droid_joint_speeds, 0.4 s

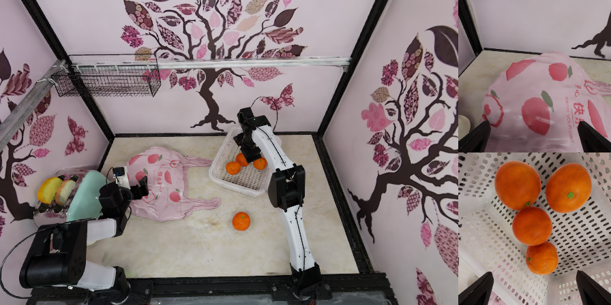R joints 17 140 140 -74 0 80, 508 -142 141, 27 10 -96, -85 -45 -28, 89. L joints 4 85 21 45 5 -3, 387 324 128, 95 0 -32, 2 -100 6, 94. Camera -120 -63 913, 63 -1 -77, -2 -100 -1

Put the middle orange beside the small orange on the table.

[0.00, 0.00, 0.01, 0.00, 0.00, 0.00, 0.04, 0.00, 0.00, 0.00, 0.00, 0.00, 0.00, 0.00]
